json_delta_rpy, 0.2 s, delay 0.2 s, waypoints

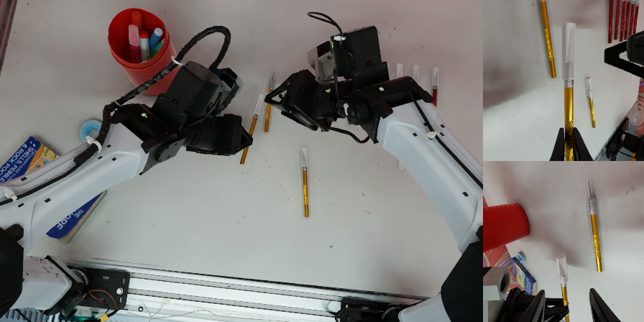R 373 -43 96, 12 66 -74, -20 -71 -67, 43. L 303 13 74, 12 -66 -74, -11 -75 65, 7. Camera 140 4 746, 18 2 -98, 11 -99 0

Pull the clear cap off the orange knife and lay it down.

{"right": {"position": {"x": 10.7, "y": 18.0, "z": -16.8}, "rotation": {"roll": 1.5, "pitch": -1.6, "yaw": -1.0}, "grip": 0.48}, "left": {"position": {"x": 6.0, "y": -12.8, "z": 13.3}, "rotation": {"roll": -4.5, "pitch": -1.6, "yaw": -2.8}, "grip": 0.00}}
